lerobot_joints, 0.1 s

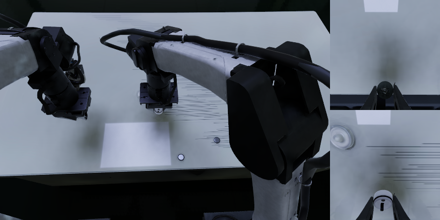R joints 33 123 96 -64 1 33, 341 -6 49, -1 0 -100, 0 -100 0, 26. L joints -3 101 73 -64 1 -3, 305 213 84, -3 0 -100, 0 -100 0, 23. Camera 64 0 561, 47 -4 -88, -5 -100 3
{"right_j1.pos": 33.4, "right_j2.pos": 123.1, "right_j3.pos": 96.3, "right_j4.pos": -63.9, "right_j5.pos": 0.6, "right_j6.pos": 33.5, "right_grip.pos": 29, "left_j1.pos": -3.1, "left_j2.pos": 100.8, "left_j3.pos": 72.6, "left_j4.pos": -63.9, "left_j5.pos": 0.8, "left_j6.pos": -3.0, "left_grip.pos": 25}

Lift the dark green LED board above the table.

{"right_j1.pos": 34.0, "right_j2.pos": 124.8, "right_j3.pos": 96.6, "right_j4.pos": -63.4, "right_j5.pos": 0.9, "right_j6.pos": 34.2, "right_grip.pos": 23, "left_j1.pos": -3.3, "left_j2.pos": 100.0, "left_j3.pos": 72.2, "left_j4.pos": -63.5, "left_j5.pos": 0.3, "left_j6.pos": -3.0, "left_grip.pos": 19}
